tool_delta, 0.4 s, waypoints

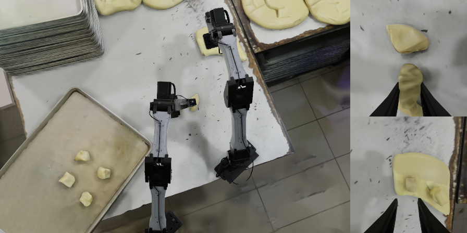R 169 1358 635, -8 96 28, 96 -1 28, 42. L 3 1430 354, 28 93 23, 16 19 -97, 39. Camera 1459, 0 98 21, 100 0 0

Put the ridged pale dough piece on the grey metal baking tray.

R500500500500500500501 L517500437500499500499
